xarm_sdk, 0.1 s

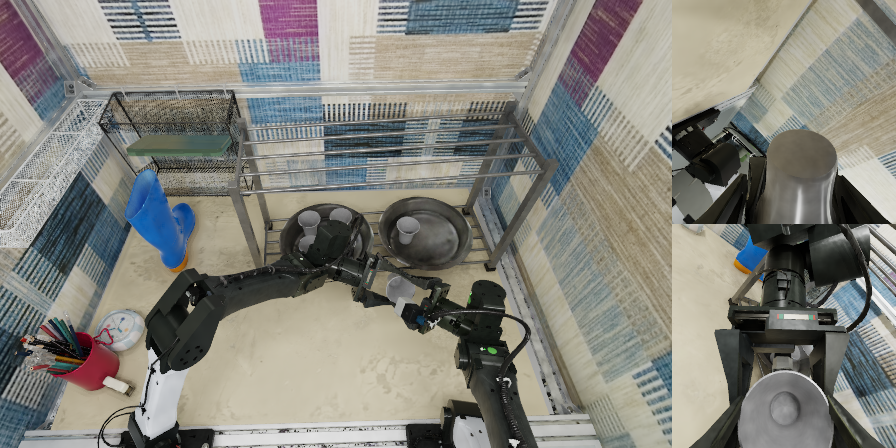R 257 -202 198, 63 75 -20, 62 -33 72, 61. L 275 -198 179, -21 -94 -28, 63 -35 69, 65. Camera -111 -64 885, 63 0 -78, -2 -100 -1
right.set_servo_cartesian([257.4, -201.5, 198.1, 105.6, -41.9, 129.2])
right.set_gripper_position(559)
left.set_servo_cartesian([275.1, -197.8, 178.6, 112.1, 41.5, 2.4])
left.set_gripper_position(597)

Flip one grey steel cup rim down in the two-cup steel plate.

right.set_servo_cartesian([257.3, -201.4, 198.1, 105.6, -41.9, 129.2])
right.set_gripper_position(495)
left.set_servo_cartesian([279.9, -198.6, 179.1, 111.4, 40.5, 2.9])
left.set_gripper_position(589)
